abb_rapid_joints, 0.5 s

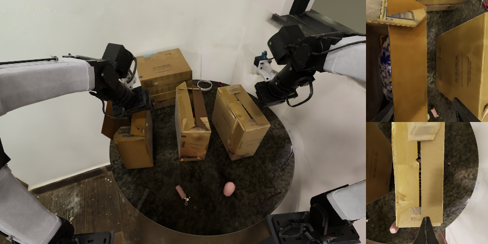R joints 12 84 68 -53 1 1, 327 -247 265, 37 5 -93, 18 -98 1, 0. L joints -22 98 71 -37 9 -27, 367 133 224, 34 -30 -89, -1 -95 32, 70. Camera -76 36 678, 64 -6 -76, -9 -100 0
T_ROB_R: MoveAbsJ [11.9,83.5,67.9,-52.7,1.4,0.8], vmax, fine, tool0;
T_ROB_R: g_MoveTo 0.0;
T_ROB_L: MoveAbsJ [-22.2,97.9,70.9,-37.3,8.9,-27.5], vmax, fine, tool0;
T_ROB_L: g_MoveTo 70.3;

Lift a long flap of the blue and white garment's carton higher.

T_ROB_R: MoveAbsJ [12.0,83.0,67.6,-53.4,1.2,1.3], vmax, fine, tool0;
T_ROB_L: MoveAbsJ [-26.2,99.0,77.1,-42.4,8.2,-32.0], vmax, fine, tool0;
T_ROB_L: g_MoveTo 69.6;
